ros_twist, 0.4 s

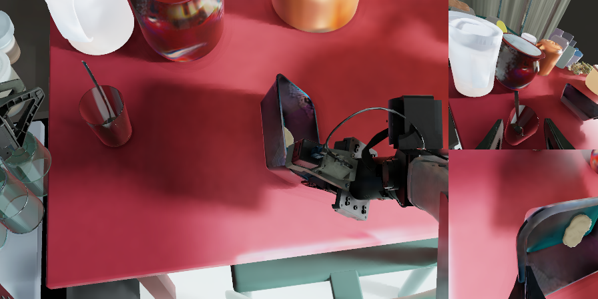R 323 -101 45, 33 69 -65, 93 -34 12, 3. L 443 269 197, 70 -69 -19, -62 -71 33, 45. Camera -4 -4 866, 43 2 -90, -11 -99 -8

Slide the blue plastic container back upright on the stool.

right_twist: {linear: {x: -0.004, y: 0.028, z: 0.026}, angular: {x: -0.28, y: -0.06, z: 0.18}}
right_gripper: {position: 0.000}
left_twist: {linear: {x: 0.000, y: 0.000, z: 0.000}, angular: {x: 0.00, y: 0.00, z: 0.00}}
left_gripper: {position: 0.045}
